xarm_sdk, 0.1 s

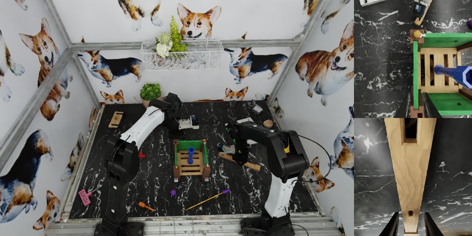R 299 -275 20, -12 -24 -96, 90 -44 0, 36. L 366 22 162, -2 -50 -87, -100 1 1, 19. Camera -130 61 891, 64 -1 -76, -3 -100 -1
right.set_servo_cartesian([299.4, -275.3, 20.1, -179.8, 15.7, 64.1])
right.set_gripper_position(326)
left.set_servo_cartesian([366.4, 21.7, 162.2, 179.1, -29.8, -90.3])
left.set_gripper_position(169)

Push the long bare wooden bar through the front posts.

right.set_servo_cartesian([296.8, -279.7, 15.0, -179.8, 15.9, 63.6])
right.set_gripper_position(330)
left.set_servo_cartesian([366.3, 21.5, 162.1, 179.2, -29.8, -90.2])
left.set_gripper_position(157)
